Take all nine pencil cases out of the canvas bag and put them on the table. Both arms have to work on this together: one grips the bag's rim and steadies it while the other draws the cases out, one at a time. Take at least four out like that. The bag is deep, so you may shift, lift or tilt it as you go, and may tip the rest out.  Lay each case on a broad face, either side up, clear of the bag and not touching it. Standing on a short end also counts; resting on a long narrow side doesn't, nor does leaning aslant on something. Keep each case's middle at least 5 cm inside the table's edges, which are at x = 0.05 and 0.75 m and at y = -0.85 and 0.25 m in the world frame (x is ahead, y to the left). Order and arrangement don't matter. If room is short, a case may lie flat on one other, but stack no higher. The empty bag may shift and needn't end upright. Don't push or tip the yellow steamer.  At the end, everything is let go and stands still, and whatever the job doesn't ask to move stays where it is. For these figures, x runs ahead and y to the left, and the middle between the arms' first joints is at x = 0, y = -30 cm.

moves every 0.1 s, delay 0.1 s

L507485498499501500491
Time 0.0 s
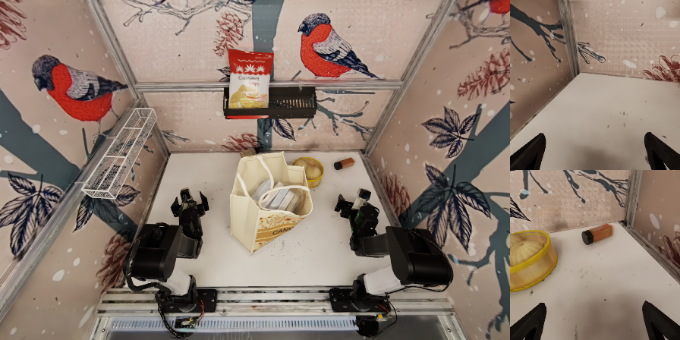C550 R604698375518526595598508479093 L428691375468512594595504532092

L514470497498503500491
L522450495498505500482
L525441496496505500486
L528447494490506501479
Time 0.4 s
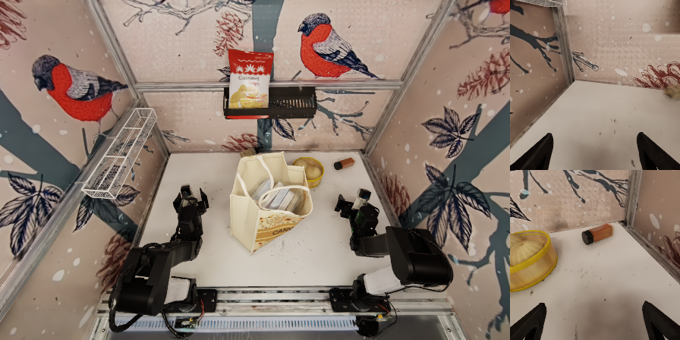C550 R604698375518526595598508479093 L433678374473509596596503527074

L529456492484506502486
L531463489480507503478
L533464487479507503484
L536464485479509504490
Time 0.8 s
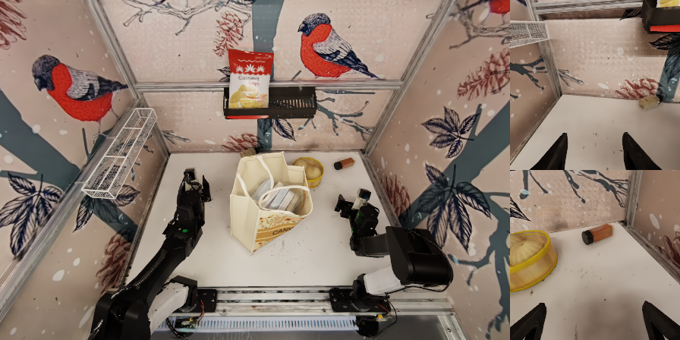C550 R604698375518526595598508479093 L445655373483513598599504516046

L537463483478510504500
L539467482477512505500
L542473482475513505500
L540487482475513506500
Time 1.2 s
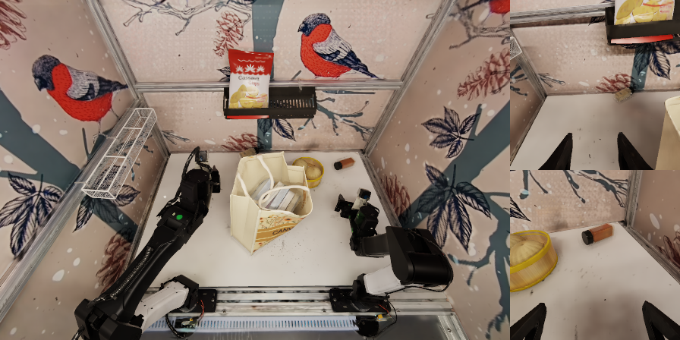C550 R604698375518526595598508479093 L460637370498527596600508500041

L537496482475513506500
L528503483479510505500
L529504483479510505500
L533504482479512504500
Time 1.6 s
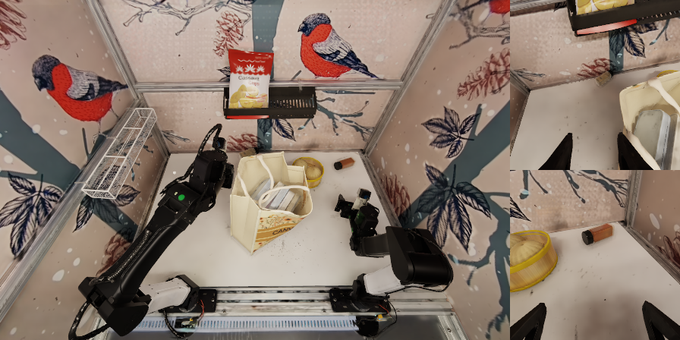C550 R604698375518526595598508479093 L474632366509547588598512484041

L527502485483509503500
L528507484482510503500
L530512483480511503500
L523508486485509502500
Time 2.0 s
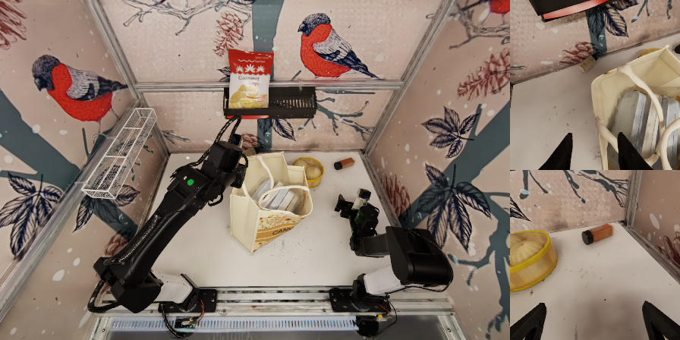C550 R604698375518526595598508479093 L483632364515560579595512472041

L525514486483509502500
L526519483481510503500
L533522484479513503500
L534529484477513504500
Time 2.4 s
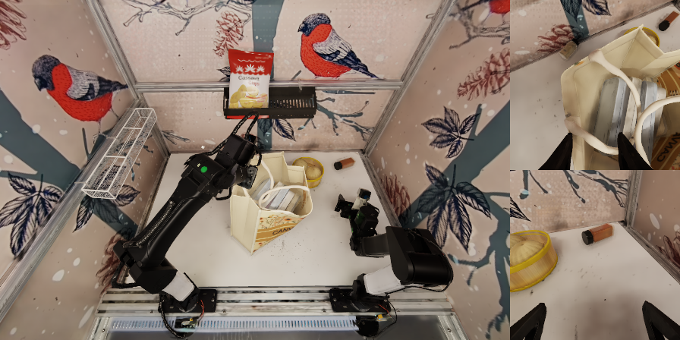C550 R604698375518526595598508479093 L494636361522574564591509459041

L521524485482510503500
L517521485484509502500
L513517485487508502500
L515514488488508501500
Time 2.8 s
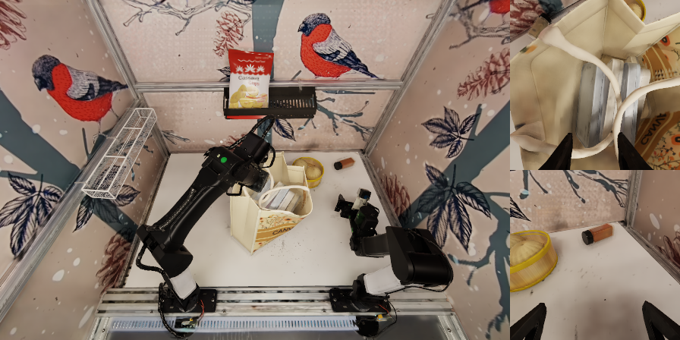C550 R604698375518526595598508479093 L501644359524585548586504450041

L514515490490508502500
L511514491491507502500
L509511492493506501500
L508507493495506501500
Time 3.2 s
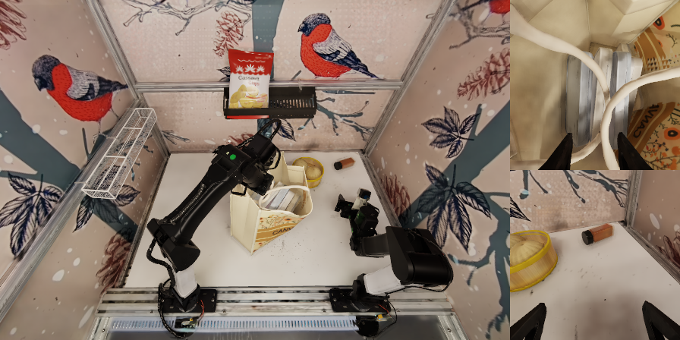C550 R604698375518526595598508479093 L505650357525590536583499445041

L507504494496505500500
L506504495496505501500
L506504495496504501500
L506505496496504501500
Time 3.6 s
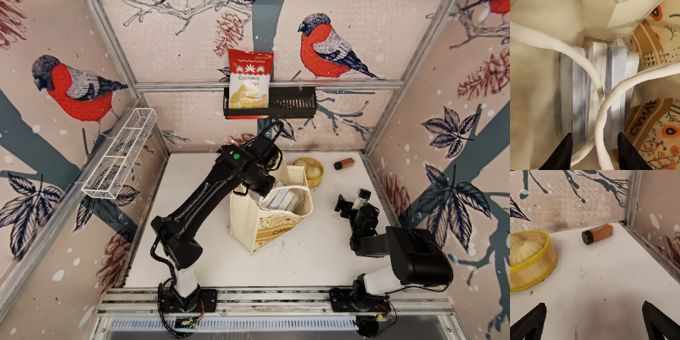C550 R604698375518526595598508479093 L507653356526591531582497442041

L505504496497504501500
L504502496498503501500
L502499496
L502498497
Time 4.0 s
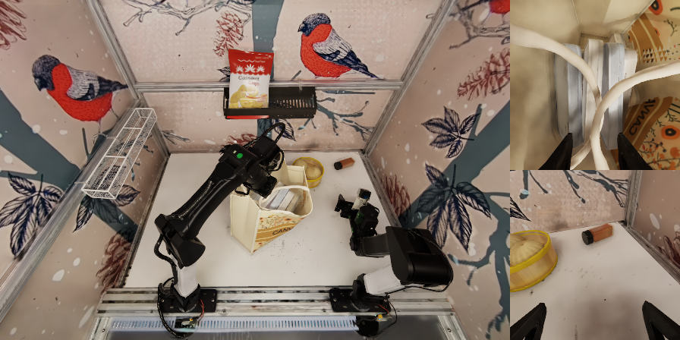C550 R604698375518526595598508479093 L508654356526593528581495441041

L501498497
L501498497
L501498497
L501498497
L501498497
L501498497
L501498497
L501498498
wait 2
